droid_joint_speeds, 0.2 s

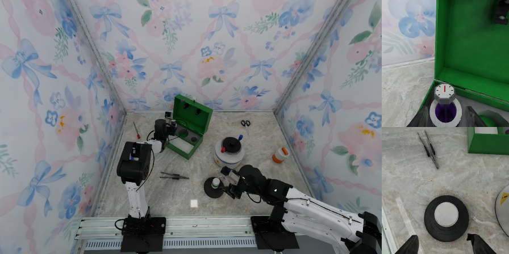R joints 51 52 32 -25 -6 -6, 161 -76 137, 35 61 -71, 86 -51 -1, 61. L joints -9 115 63 31 5 3, 546 203 121, 90 -24 -37, -26 -97 0, 44. Camera -94 95 902, 61 -2 -79, -1 -100 1

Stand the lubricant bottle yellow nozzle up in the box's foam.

[0.00, 0.00, 0.00, 0.00, 0.00, 0.00, 0.34, 0.00, -0.02, 0.01, -0.01, 0.00, 0.00, 0.53]
